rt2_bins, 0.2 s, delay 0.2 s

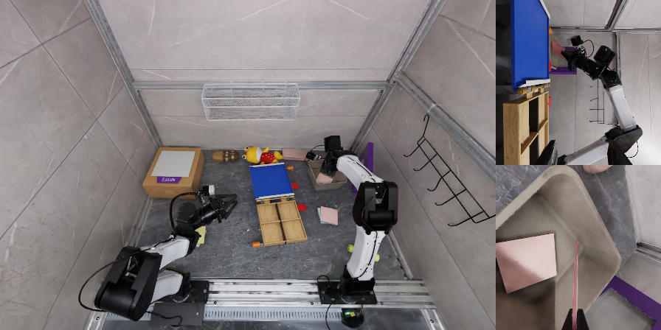R 517 -340 126, 50 -29 -82, 70 -43 58, 2. L 278 114 206, 53 -85 0, 0 0 100, 40. Camera -122 54 892, 65 1 -76, 1 -100 0

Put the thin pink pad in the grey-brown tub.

0 129 128 123 129 127 128 189 128 128 128 128 128 128 145
